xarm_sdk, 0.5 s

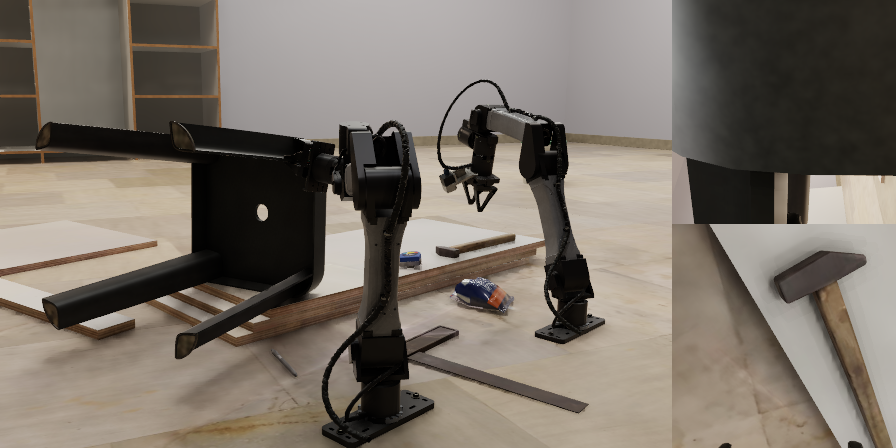R 376 -476 221, 19 -9 -98, 87 -44 21, 51. L 408 153 375, 99 13 11, 8 16 -98, 7. Camera -674 1051 503, 71 -68 -18, -69 -72 0
right.set_servo_cartesian([376.0, -475.7, 220.6, 167.7, -0.2, 63.0])
right.set_gripper_position(466)
left.set_servo_cartesian([407.6, 152.7, 375.0, -83.9, 8.7, -81.8])
left.set_gripper_position(67)

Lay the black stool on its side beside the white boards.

right.set_servo_cartesian([376.0, -475.6, 220.5, 167.7, -0.2, 63.0])
right.set_gripper_position(470)
left.set_servo_cartesian([431.7, 98.0, 386.3, -81.7, 19.1, -95.9])
left.set_gripper_position(0)
